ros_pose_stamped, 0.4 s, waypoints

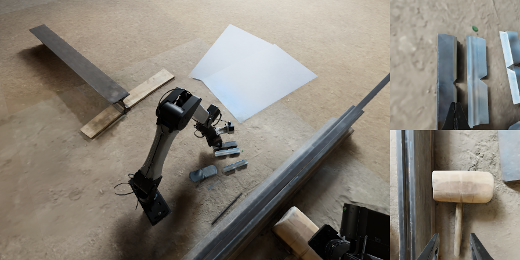R 308 -148 325, 39 1 -92, 6 -100 1, 39. L 417 354 16, 32 -43 -85, -42 -86 28, 2. Camera 12 16 902, 34 46 -82, 81 -59 0
right_pose: {position: {x: 0.3076, y: -0.1481, z: 0.3247}, orientation: {x: -0.979, y: -0.029, z: -0.200, w: 0.000}}
right_gripper: {position: 0.0390}
left_pose: {position: {x: 0.4175, y: 0.3537, z: 0.0163}, orientation: {x: 0.943, y: -0.183, z: 0.205, w: 0.186}}
left_gripper: {position: 0.0025}

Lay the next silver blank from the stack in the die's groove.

right_pose: {position: {x: 0.3077, y: -0.1479, z: 0.3246}, orientation: {x: -0.979, y: -0.028, z: -0.200, w: 0.000}}
right_gripper: {position: 0.0399}
left_pose: {position: {x: 0.4177, y: 0.3558, z: 0.0186}, orientation: {x: 0.943, y: -0.183, z: 0.205, w: 0.186}}
left_gripper: {position: 0.0175}
